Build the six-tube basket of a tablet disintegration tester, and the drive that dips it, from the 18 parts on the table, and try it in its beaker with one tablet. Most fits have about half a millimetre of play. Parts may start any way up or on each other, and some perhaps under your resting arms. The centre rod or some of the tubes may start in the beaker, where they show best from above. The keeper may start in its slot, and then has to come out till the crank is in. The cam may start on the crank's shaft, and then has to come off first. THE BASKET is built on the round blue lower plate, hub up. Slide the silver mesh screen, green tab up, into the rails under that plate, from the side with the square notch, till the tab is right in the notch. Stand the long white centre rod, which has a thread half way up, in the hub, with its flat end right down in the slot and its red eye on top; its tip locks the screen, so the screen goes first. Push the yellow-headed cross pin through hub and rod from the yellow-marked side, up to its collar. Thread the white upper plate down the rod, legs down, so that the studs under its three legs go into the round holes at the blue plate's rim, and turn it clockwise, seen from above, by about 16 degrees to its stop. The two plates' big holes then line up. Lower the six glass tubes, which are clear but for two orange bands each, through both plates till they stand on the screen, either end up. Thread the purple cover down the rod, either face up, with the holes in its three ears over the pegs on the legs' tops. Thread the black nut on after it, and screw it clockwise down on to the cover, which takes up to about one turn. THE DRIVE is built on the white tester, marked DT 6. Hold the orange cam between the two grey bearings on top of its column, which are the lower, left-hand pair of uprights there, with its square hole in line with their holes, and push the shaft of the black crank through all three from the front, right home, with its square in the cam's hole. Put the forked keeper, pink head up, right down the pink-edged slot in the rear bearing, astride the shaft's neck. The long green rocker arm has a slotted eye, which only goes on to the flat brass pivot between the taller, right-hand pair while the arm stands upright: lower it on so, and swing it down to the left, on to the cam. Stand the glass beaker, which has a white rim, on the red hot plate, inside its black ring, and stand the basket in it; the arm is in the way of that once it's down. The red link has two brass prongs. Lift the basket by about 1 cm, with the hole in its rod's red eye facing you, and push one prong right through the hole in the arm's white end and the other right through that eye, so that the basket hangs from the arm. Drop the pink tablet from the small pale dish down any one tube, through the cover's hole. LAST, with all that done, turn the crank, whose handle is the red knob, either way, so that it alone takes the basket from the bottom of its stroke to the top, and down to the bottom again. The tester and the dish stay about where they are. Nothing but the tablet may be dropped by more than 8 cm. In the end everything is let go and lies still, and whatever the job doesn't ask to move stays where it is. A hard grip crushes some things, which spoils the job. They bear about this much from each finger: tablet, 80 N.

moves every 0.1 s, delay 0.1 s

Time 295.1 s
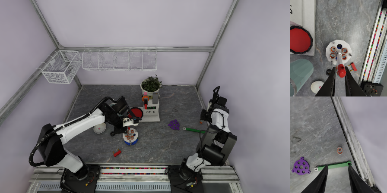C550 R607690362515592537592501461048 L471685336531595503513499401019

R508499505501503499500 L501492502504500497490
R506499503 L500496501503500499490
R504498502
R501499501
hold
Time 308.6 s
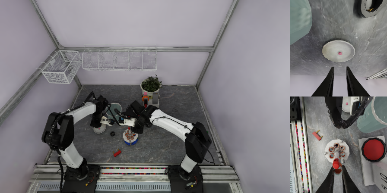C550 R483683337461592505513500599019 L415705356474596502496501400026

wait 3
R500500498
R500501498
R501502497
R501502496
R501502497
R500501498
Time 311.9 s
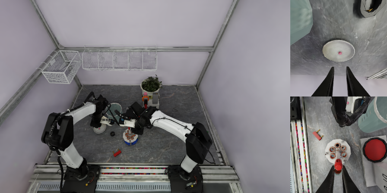C550 R483685336460592505513500599019 L415705355474596502496501400026

R500509502
R500511502
R500510502
R501512501
R500512501
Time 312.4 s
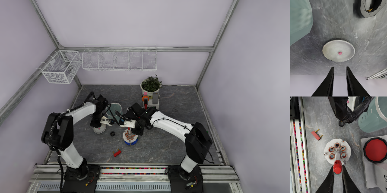C550 R483687336460591505513500599019 L415705355474596502496501400026

R500511501
R500512501498500500490
R500514501
R500513500
R499513500
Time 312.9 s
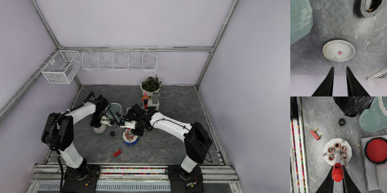C550 R483689336459591506513500599019 L415705355474596502496501400026

R499514500
R499513501
R499515501497499499490
R499516501497499499490
R500516500497499499490
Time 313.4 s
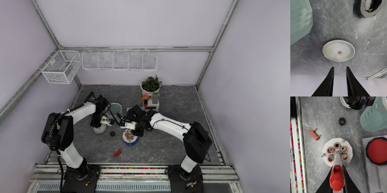C550 R483691336459591505513500599019 L415705355474596502496501400026

R500515500
R500515500
R500514500
R499513500
R499510500
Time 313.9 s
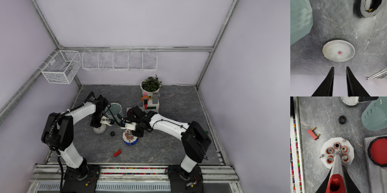C550 R483694336459591505513501599019 L415705355474596502496501400026

R500509500
R500508500
R500508500
R500507500
R500504499
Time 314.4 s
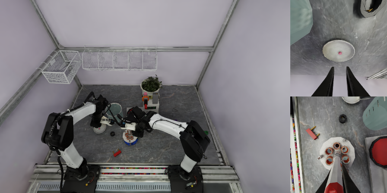C550 R483696336460591503513502599019 L415705356474596502496501400026

hold
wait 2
R500503499
R500506500
R500505500
R500503500
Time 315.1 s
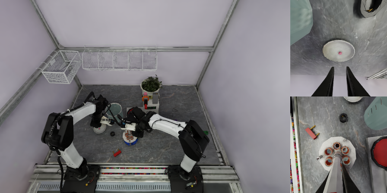C550 R483698336460591503512502599019 L415705356474596502496502400026

hold
hold
R500500500500500500514
R500501500500500500510
R500501500500500500509
hold
